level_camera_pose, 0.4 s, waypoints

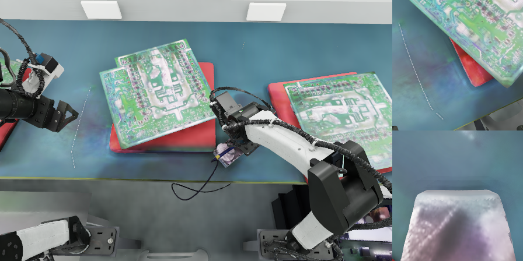R 154 741 324, 25 93 28, 63 7 -77, 65. L -336 532 312, 22 87 44, 90 -1 -44, 91. Camera 820, 0 90 43, 100 0 0
R538685331525593528563507423065 L416633328522587544590499456091

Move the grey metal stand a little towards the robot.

R543690326534592522558498419025 L416633328522587544590499456092
